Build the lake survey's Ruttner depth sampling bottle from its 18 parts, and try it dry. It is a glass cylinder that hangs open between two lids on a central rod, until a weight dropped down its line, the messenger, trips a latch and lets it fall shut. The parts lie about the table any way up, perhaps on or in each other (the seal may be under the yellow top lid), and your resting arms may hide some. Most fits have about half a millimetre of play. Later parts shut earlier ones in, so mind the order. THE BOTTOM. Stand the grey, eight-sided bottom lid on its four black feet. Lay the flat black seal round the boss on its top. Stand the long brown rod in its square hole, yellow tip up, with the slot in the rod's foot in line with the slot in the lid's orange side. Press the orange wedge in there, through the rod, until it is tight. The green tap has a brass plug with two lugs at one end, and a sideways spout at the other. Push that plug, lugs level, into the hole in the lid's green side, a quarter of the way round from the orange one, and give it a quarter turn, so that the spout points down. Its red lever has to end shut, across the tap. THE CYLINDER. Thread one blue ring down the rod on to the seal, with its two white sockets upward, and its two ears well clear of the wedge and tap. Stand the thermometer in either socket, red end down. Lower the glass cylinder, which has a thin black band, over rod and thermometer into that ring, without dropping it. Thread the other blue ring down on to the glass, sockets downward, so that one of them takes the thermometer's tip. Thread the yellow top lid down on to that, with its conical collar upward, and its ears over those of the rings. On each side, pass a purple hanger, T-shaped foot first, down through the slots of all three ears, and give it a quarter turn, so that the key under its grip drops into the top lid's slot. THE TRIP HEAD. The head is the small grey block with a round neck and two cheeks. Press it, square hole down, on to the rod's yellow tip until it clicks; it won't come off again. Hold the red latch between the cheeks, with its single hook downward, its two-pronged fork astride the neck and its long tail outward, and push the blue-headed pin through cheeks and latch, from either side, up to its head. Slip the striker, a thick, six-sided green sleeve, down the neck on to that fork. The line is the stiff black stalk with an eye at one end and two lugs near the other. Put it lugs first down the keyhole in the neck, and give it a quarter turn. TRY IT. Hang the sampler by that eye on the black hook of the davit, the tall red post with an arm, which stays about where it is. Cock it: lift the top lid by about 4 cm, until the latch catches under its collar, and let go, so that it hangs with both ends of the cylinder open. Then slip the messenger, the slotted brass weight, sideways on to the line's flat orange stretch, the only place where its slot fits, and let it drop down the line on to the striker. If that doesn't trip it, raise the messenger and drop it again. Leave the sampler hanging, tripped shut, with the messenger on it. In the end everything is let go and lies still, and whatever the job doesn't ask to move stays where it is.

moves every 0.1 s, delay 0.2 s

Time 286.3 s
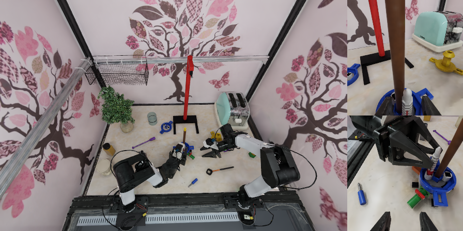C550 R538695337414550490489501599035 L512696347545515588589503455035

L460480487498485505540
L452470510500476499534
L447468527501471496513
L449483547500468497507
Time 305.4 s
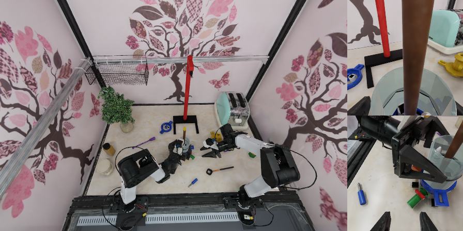C550 R538695337414550490489501599035 L512698355540515591591503460087

L490488479495501506500
L486486480494501509500
L480488481492500512500
L473489479490502516500
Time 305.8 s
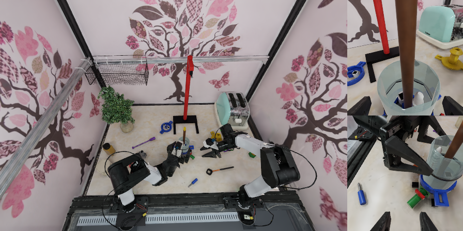C550 R538695337414550490489501599035 L510695349541519589590505457087

L469489477489505519500
L468483491490509520500
L469480506492512522500
L464488534490509523460
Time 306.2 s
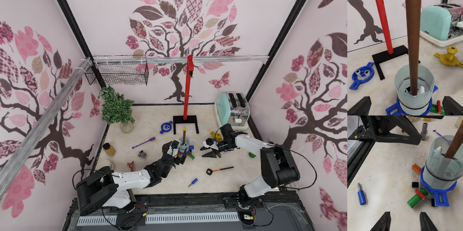C550 R538695337414550490489501599035 L501683342543528586587512453087

L464497548488508524460
L470511560484506523472
L480518563481505521492
L495531558476507519500
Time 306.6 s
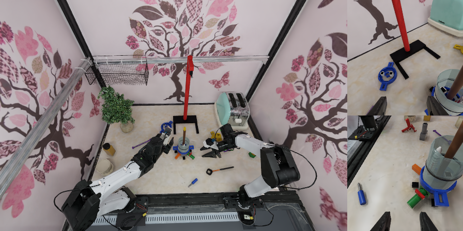C550 R538695337414550490489501599035 L487678357535541584585524453047

L502538552472507517500
L499544539466505516500
L492547528460502516500
L482538510457500514500
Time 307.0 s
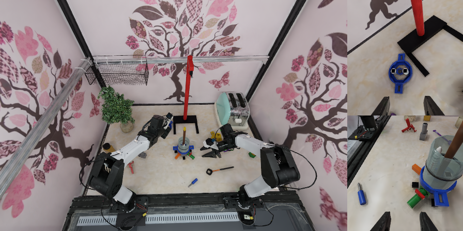C550 R538695337414550490489501599035 L483687379525567570579528445041

L475530495456498513500
L471523485458497511500
L471519484461496509500
L477525486469496506500
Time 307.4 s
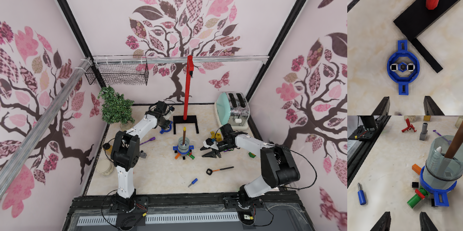C550 R538695337414550490489501599035 L479696390514590542577517438041

L482532488476496504500
L488532483482497503500
L493526486487498501500
L496513490492499500500
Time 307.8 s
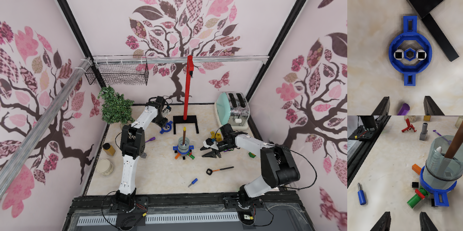C550 R538695337414550490489501599035 L472704390507598518579506439041

L497506493495499499500
L498503494496499500500
L498503494496499500500
L498503494496499500500
